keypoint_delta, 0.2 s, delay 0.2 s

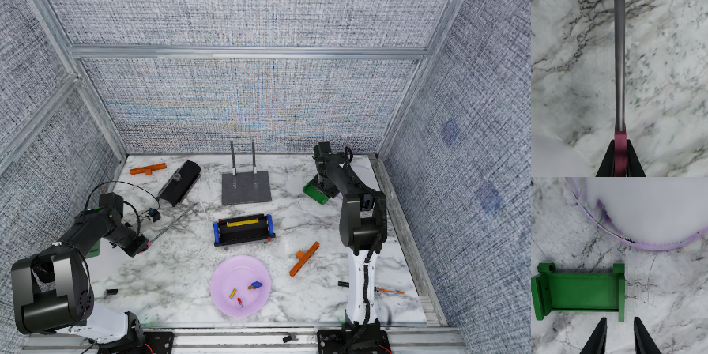R 241 822 618, 21 95 23, 72 1 -69, 26. L -398 829 397, 15 97 17, 79 -2 -61, 9. Camera 887, 0 76 65, 100 -1 0

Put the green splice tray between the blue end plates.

R499507500505501496499500502 L499494501491499512505498502
